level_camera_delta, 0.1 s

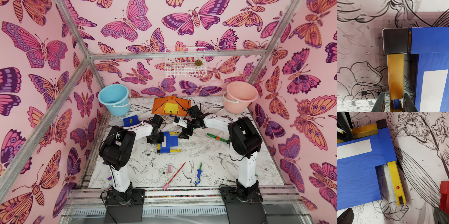R 67 816 490, -61 78 10, 20 3 98, 90. L -84 855 432, 13 98 14, 99 -13 1, 20. Camera 872, -1 78 63, 100 2 0

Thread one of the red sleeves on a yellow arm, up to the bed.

R509499540500516498501 L500500500500500500499
